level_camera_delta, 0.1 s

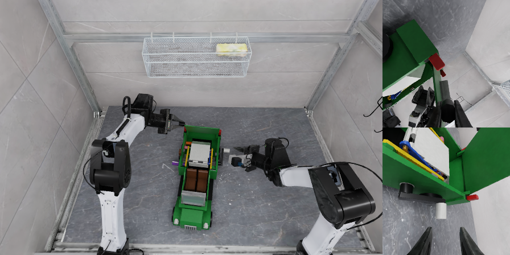R 186 799 516, -67 42 61, 8 -78 62, 36. L -48 736 620, 82 51 26, 11 -58 81, 18. Camera 899, 0 78 63, 100 0 0

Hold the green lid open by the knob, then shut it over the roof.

R537481493498502498501 L493513468497500500482
